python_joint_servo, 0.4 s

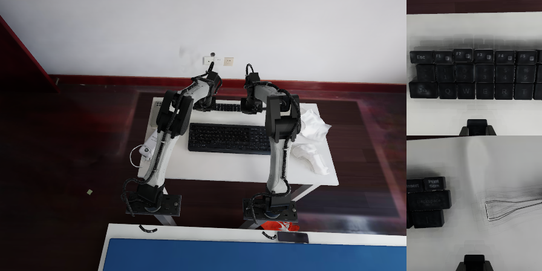R joints 8 131 96 -42 3 10, 478 -173 40, 23 -3 -97, -5 -100 1, 13. L joints -23 140 111 -49 -8 -21, 486 52 37, 25 4 -97, 0 -100 -4, 13. Camera -198 30 952, 50 2 -87, 5 -100 1
right.servo_j([0.140, 2.284, 1.672, -0.737, 0.060, 0.181])
right.gripper.move(0.013)
left.servo_j([-0.394, 2.437, 1.934, -0.853, -0.132, -0.370])
left.gripper.move(0.013)

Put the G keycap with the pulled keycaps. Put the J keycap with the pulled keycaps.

right.servo_j([0.155, 2.329, 1.664, -0.666, 0.041, 0.154])
right.gripper.move(0.008)
left.servo_j([-0.395, 2.472, 1.924, -0.804, -0.099, -0.369])
left.gripper.move(0.008)
